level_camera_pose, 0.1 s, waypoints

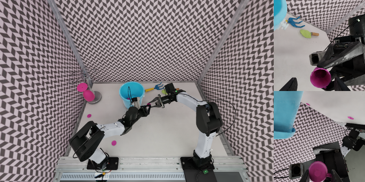R 86 700 445, -94 28 -18, 29 41 -86, 30. L 60 705 435, 64 24 73, 63 -71 -32, 52. Camera 887, -2 77 64, 100 2 0
R522675361406528482529541414030 L515676359564524573563429468052

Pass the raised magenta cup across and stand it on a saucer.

R522675361406529482529541414024 L516674360564522574562429467045
